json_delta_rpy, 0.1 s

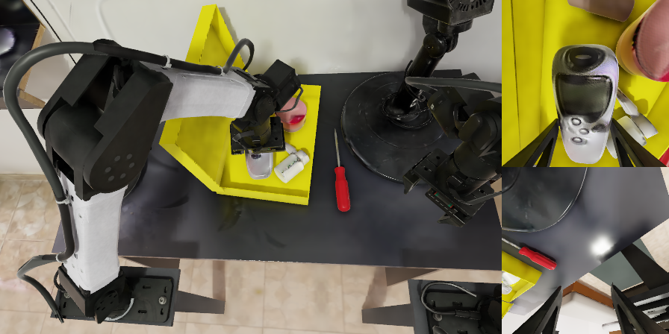R 180 -228 132, -10 11 -99, -72 -70 -1, 64. L 329 78 53, 15 4 -99, 12 -99 -3, 66. Camera -13 -2 715, 40 13 -91, 6 -99 -12

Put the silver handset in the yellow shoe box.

{"left": {"position": {"x": -0.7, "y": 0.4, "z": -2.8}, "grip": 0.68}}
